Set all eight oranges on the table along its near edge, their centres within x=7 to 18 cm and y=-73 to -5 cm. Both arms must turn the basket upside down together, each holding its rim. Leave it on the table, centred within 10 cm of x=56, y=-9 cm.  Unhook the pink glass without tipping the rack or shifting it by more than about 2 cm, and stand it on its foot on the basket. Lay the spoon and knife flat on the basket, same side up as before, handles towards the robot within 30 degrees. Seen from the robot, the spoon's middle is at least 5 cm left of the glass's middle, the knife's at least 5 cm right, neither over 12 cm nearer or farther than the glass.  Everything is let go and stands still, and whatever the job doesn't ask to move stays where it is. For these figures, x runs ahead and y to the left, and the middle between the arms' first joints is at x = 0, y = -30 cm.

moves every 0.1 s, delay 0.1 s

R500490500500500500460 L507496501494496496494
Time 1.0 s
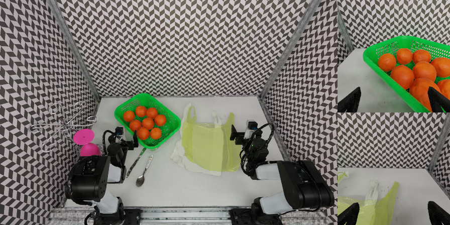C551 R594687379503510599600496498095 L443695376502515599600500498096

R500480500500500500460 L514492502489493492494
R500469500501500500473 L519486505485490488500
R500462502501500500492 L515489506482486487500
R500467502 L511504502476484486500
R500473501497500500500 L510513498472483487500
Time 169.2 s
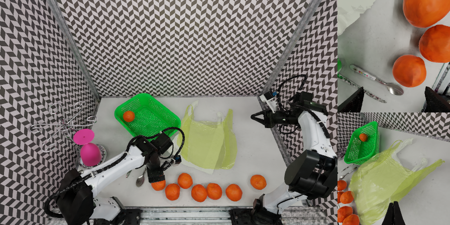C551 R596663373433557547572535560000 L483698330509599509530506405087

L462476582514456505500
L463473587516455505500
L463471589518454504500
L462470589518453505500
L460470589518451505500
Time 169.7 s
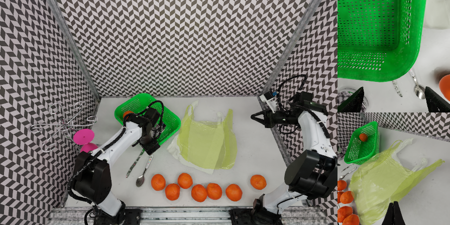C551 R596663373433557547572535560000 L471694358495598519573517433087

L459470588518451505500
L456475583518450506500
L455479579517450507500
L458492567516454508500
L460503555514459510500
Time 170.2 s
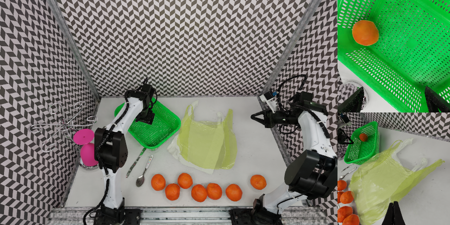C551 R596663373433557547572535560000 L459691393477593527596527489087

L462513544512463511500
L463515543513465511500
L470504529511475510500
L475492512508484508500
L481481500506491506500
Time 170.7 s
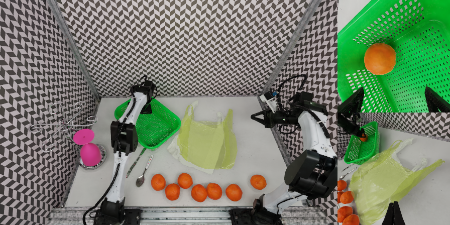C551 R596663373433557547572535560000 L451703411459588522589534530087

L485476502507495505500
L486476503506496505500
L487476504506497505500
L487475505507497505500
L487476505507497505500
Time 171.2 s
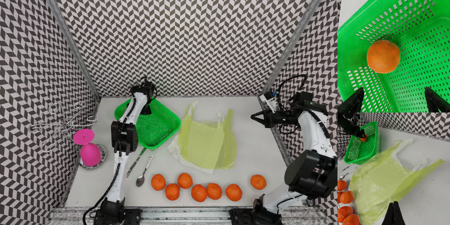C551 R596663373433557547572535560000 L450703410458588521588535532087

L488477505507497505500
L488477505506498504500
L488477505506498504500
L488477505506498504500
L488477505506498504500
L488477505506498504500
L488477506507498504500
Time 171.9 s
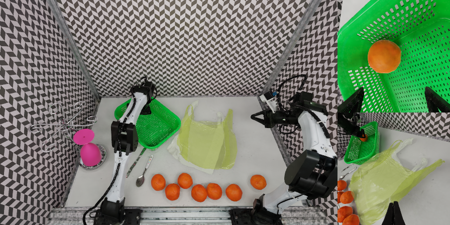C551 R596663373433557547572535560000 L450703410457588521588535532087

L489479505506498504500
L492483503505499503500
L495483503504499502500
L496484503504499502500
L496484502504499501500
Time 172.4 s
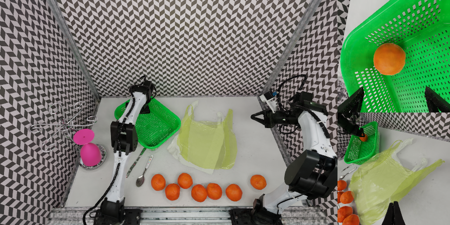C551 R596663373433557547572535560000 L448701411455586523587536534087

L496490501503499501500
L496492500
L496492500
L496492499
L496491500
L496491500
L496491500
L496491500
L496491500
L496491500
L496491500
L489502503
L482512507
L477522510
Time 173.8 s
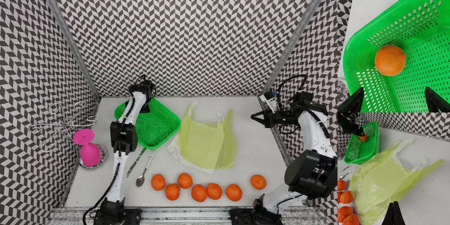C551 R596663373433557547572535560000 L447702411455586522586536535087

L477519515504500501500
L485510515506501501500
L490506516506502500500
L492508513505502500500
L491508512504502500500
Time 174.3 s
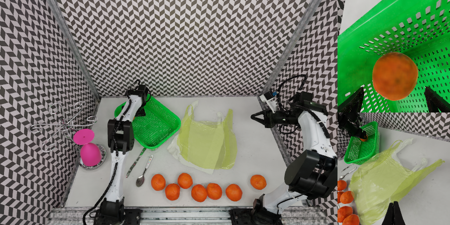C551 R596663373433557547572535560000 L440711413454586522586537536087

L491510509503501501500
L492508508
L494509507
L494510506
L493512505
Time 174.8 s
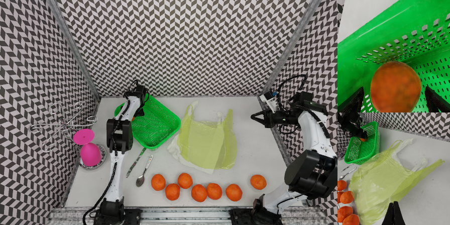C551 R596663373433557547572535560000 L438713416454585524586536537087

L493514504
L494515503
L495513503
L497512502
L497512501
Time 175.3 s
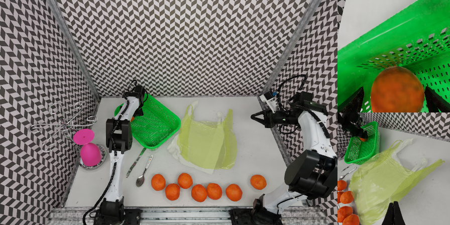C551 R596663373433557547572535560000 L436714417454585526586535538087

L498511501
L498511501
L498511501
L498510501
L498510501
L498510501
L498510501
L498509501
L498509501
L498509501
L498509501
L498509501
L498509501
L498510501498501500495
L498509500499501500495
L498506500499501500490
L499501501500501500490
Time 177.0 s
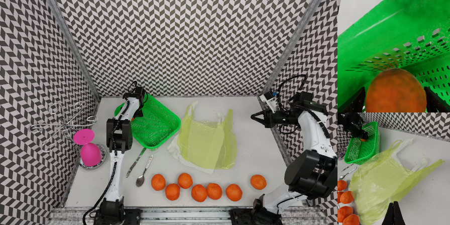C551 R596663373433557547572535560000 L436717417454585524586536536081

L500499501500501500490
L500499501501500500490
L500499501501500500490
L500499501501500500490
L500500501500500500490
